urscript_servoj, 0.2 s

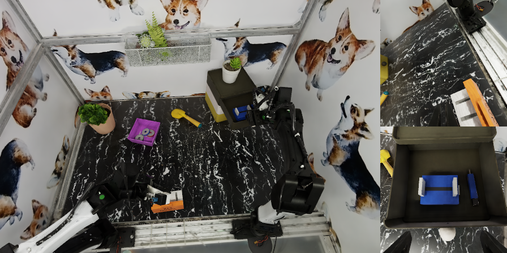R joints -13 89 88 -50 -15 -19, 411 -341 246, 63 13 -77, 22 -98 1, 81. L joints -47 49 37 -27 31 56, 124 52 185, 9 -84 -54, -86 20 -47, 7. Camera -110 -26 954, 56 -3 -83, -6 -100 -1
servoj([-0.2277, 1.5510, 1.5321, -0.8764, -0.2640, -0.3296]) # right
rq_move(33) # right
servoj([-0.8119, 0.8530, 0.6436, -0.4659, 0.5359, 0.9830]) # left
rq_move(237) # left

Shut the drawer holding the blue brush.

servoj([-0.2742, 1.4766, 1.2856, -0.6405, -0.3425, -0.3583]) # right
rq_move(30) # right
servoj([-1.0620, 0.8421, 0.6841, -0.6651, 0.2975, 0.4863]) # left
rq_move(239) # left
